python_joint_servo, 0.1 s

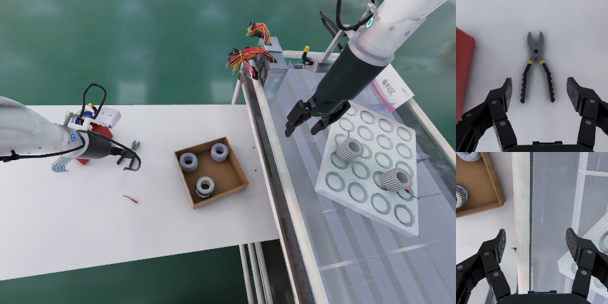R joints 138 -58 -104 60 105 93 -70, 419 -288 306, -1 0 -100, 9 -100 0, 73. L joints -102 51 121 -76 121 28 -135, 496 227 63, 38 -14 -91, -34 -94 0, 66. Camera 147 -4 717, 46 -18 -87, -9 -98 15
right.servo_j([2.406, -1.012, -1.824, 1.041, 1.829, 1.624, -1.218])
right.gripper.move(0.073)
left.servo_j([-1.774, 0.882, 2.105, -1.327, 2.120, 0.480, -2.359])
left.gripper.move(0.066)

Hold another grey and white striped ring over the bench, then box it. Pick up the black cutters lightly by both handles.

right.servo_j([2.452, -0.955, -1.904, 1.000, 1.867, 1.620, -1.232])
